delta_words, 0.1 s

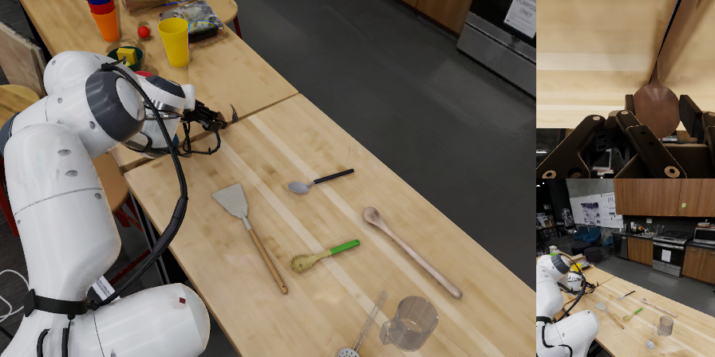R -141 891 998, 61 68 41, -55 0 83, 48. Camera 919, 0 75 66, 100 0 0

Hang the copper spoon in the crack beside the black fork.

R down 3 away 4 tipaway 0 close 40
